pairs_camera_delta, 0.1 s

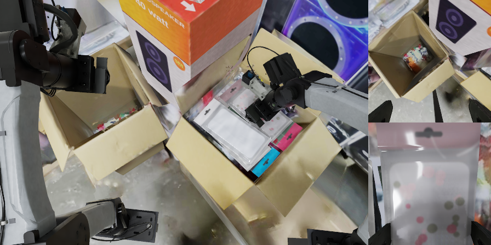R 237 -45 825, -19 16 97, 73 -64 25, 92. L -211 -99 554, 8 -9 99, 99 8 -7, 92. Camera 1200, -3 -39 -92

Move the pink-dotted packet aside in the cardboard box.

R: position x=+0 y=+0 z=+0 rotation rx=-0.1 ry=+0.0 rz=+0.0 | L: position x=+0 y=+0 z=+0
